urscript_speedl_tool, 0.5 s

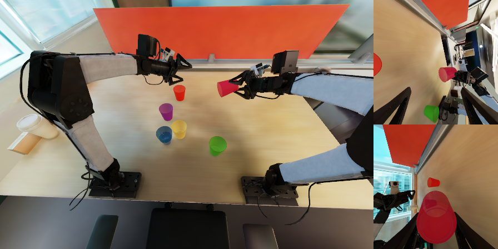R 210 359 468, -67 47 58, 54 84 -7, 60. L -16 328 530, 87 39 29, 46 -85 -25, 94. Camera 567, -2 82 58, 100 2 0

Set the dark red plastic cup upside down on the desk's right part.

speedl(in_tool([0.039, 0.132, -0.053, -0.63, -0.06, -0.36]), a=5) # right
rq_move(108) # right
speedl(in_tool([0.035, -0.072, 0.013, 0.59, -0.08, 0.43]), a=5) # left
rq_move(0) # left
